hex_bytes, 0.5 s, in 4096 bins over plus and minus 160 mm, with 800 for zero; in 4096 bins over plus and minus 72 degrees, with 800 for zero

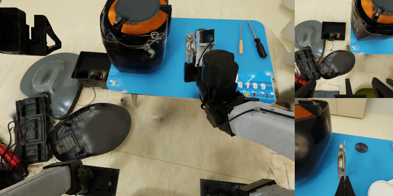R 126 434 327, -6 37 93, 100 -3 8, 3. L -249 251 235, 5 88 47, 100 0 -10, 95. Camera 560, -6 92 39, 100 6 0

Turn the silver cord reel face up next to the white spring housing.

6CE8DE8A17F8749E05FFF800800800800800800000
